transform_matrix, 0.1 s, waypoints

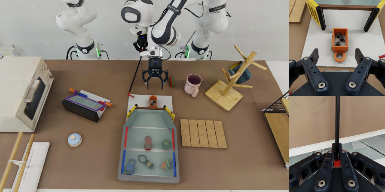R 122 -7 39, 14 -7 -99, -20 -98 4, 9. L 441 63 81, 76 0 -65, -1 -100 0, 76. Camera 1060 -9 886, -58 1 -82, 1 100 1
right matrix: 0.968 -0.205 0.145 0.122 -0.196 -0.978 -0.070 -0.007 0.156 0.040 -0.987 0.039; gripper: 0.009
left matrix: 0.652 -0.006 0.758 0.441 -0.006 -1.000 -0.003 0.063 0.758 -0.002 -0.652 0.081; gripper: 0.076

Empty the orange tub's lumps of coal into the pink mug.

right matrix: 0.969 -0.202 0.143 0.122 -0.193 -0.979 -0.070 -0.007 0.154 0.040 -0.987 0.040; gripper: 0.000
left matrix: 0.640 -0.015 0.768 0.450 -0.011 -1.000 -0.010 0.056 0.768 -0.002 -0.640 0.078; gripper: 0.075
